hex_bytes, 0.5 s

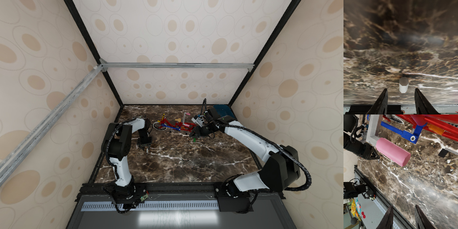R 140 611 335, -66 75 5, 72 62 31, 31. L -181 767 307, 5 93 -36, 99 0 13, 37. Camera 793, 1 76 65, 100 -1 0

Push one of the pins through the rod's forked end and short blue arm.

800800800800800800A858007FA821800800800977
